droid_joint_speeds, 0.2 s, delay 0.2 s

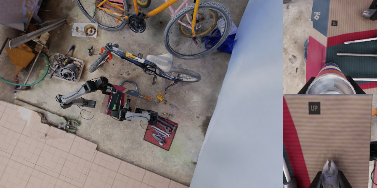R joints 93 73 69 -88 18 103, 37 -147 301, 30 -2 -95, -15 -99 -3, 27. L joints -53 87 87 -61 23 36, 171 3 354, -5 -57 -82, -100 7 1, 50. Camera 99 -269 1445, 8 1 -100, 17 -99 1

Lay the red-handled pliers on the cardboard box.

[-0.01, -0.01, -0.07, 0.06, 0.00, -0.01, 1.00, 0.00, 0.00, 0.00, 0.00, 0.00, 0.00, 0.92]
